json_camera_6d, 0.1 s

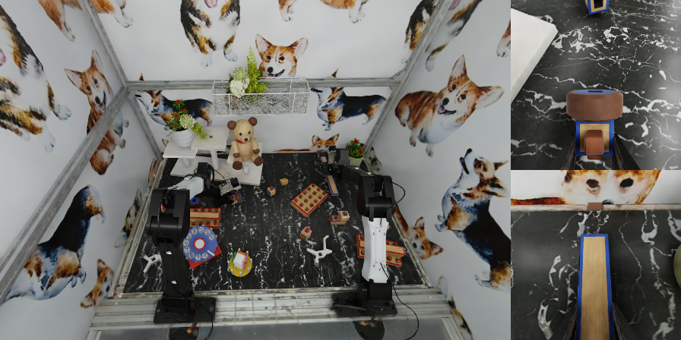R 381 -14 1158, -3 -8 100, 100 -3 3, 31. L -113 131 990, 60 34 72, 29 75 -59, 31. Camera 884, 0 -65 -76
{"right": {"position": [0.381, -0.014, 1.158], "rotation": [-0.029, -0.996, -0.085, 0.999, -0.031, 0.031], "gripper": 0.031}, "left": {"position": [-0.113, 0.131, 0.990], "rotation": [0.746, -0.567, -0.349, 0.291, 0.750, -0.594], "gripper": 0.031}}

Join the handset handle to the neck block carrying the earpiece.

{"right": {"position": [0.379, -0.012, 1.158], "rotation": [-0.034, -0.997, -0.075, 0.999, -0.037, 0.035], "gripper": 0.000}, "left": {"position": [-0.112, 0.145, 0.999], "rotation": [0.730, -0.593, -0.340, 0.291, 0.719, -0.630], "gripper": 0.000}}
